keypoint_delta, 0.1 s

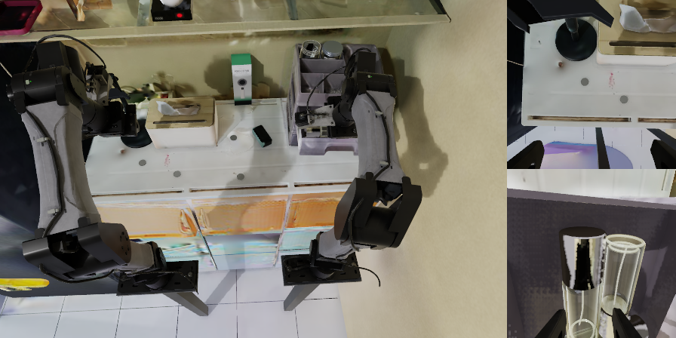R 213 610 511, -5 92 40, -6 -40 91, 41. L -317 529 433, -1 90 45, 100 -3 8, 92. Camera 779, 0 85 52, 100 0 0

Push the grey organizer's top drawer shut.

R500497500499499503500503495 L500500500
